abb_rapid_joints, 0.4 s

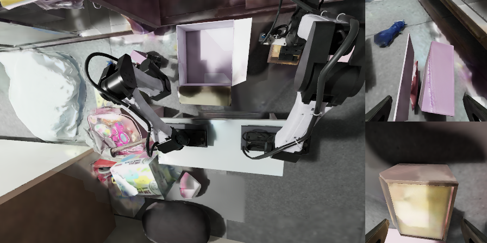R joints -8 146 74 -25 1 -88, 336 -226 104, -12 1 -99, 98 -17 -12, 92. L joints 24 154 38 71 -29 -31, 296 400 123, 37 70 -61, 91 -41 8, 92. Camera 266 -65 987, -27 31 -91, -6 -95 -30
T_ROB_R: MoveAbsJ [-8.2,146.0,73.5,-25.1,0.7,-88.4], vmax, fine, tool0;
T_ROB_R: g_MoveTo 91.8;
T_ROB_L: MoveAbsJ [24.4,154.2,37.9,71.4,-28.6,-31.0], vmax, fine, tool0;
T_ROB_L: g_MoveTo 91.8;

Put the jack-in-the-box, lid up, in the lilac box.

T_ROB_R: MoveAbsJ [-8.4,149.7,76.1,-29.2,0.8,-88.5], vmax, fine, tool0;
T_ROB_L: MoveAbsJ [25.4,157.7,41.5,71.2,-26.4,-28.7], vmax, fine, tool0;
